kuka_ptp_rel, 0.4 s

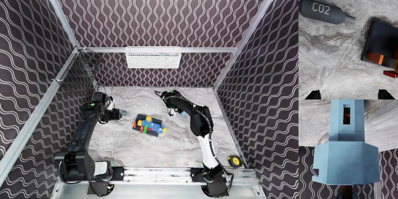R joints 29 132 112 -80 54 -77, 430 -220 125, 29 -76 -58, 94 35 1, 9. L joints 3 78 69 -61 16 -4, 299 271 188, 35 -24 -91, 1 -97 26, 65. Camera -104 45 890, 62 1 -79, 1 -100 0

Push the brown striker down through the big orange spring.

R: PTP_REL {A1 -0.13, A2 -0.07, A3 -0.22, A4 0.26, A5 0.02, A6 -0.21}
R: GRIP(0.0)
L: GRIP(65.3)
